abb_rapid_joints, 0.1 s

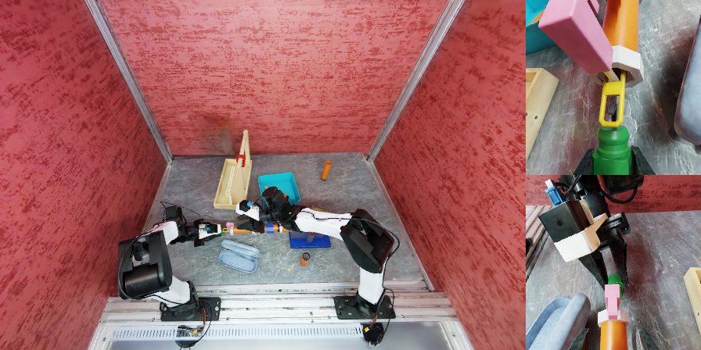R joints 47 110 69 9 -39 -21, 269 138 136, -1 91 -42, 100 1 0, 36. L joints 17 88 37 -29 54 103, 269 241 56, 31 -76 -58, -93 -12 -34, 27. Camera -116 51 888, 64 0 -77, -1 -100 0
T_ROB_R: MoveAbsJ [46.6,110.1,69.0,8.6,-39.2,-21.0], vmax, fine, tool0;
T_ROB_R: g_MoveTo 35.6;
T_ROB_L: MoveAbsJ [16.7,88.0,36.8,-29.3,54.4,103.2], vmax, fine, tool0;
T_ROB_L: g_MoveTo 27.3;

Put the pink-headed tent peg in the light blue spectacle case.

T_ROB_L: g_MoveTo 0.0;
